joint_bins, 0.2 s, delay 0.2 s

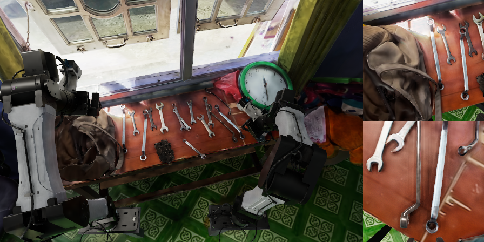R joints -24 90 62 -48 -27 -61, 322 -289 104, 37 34 -87, 65 -76 -2, 19. L joints 13 78 98 -82 7 12, 284 273 307, 48 -2 -88, -2 -100 1, 95. Camera -99 -10 848, 52 -2 -86, -3 -100 1

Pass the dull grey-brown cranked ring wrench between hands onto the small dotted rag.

140 135 123 146 131 141 49 128 128 128 128 128 128 255
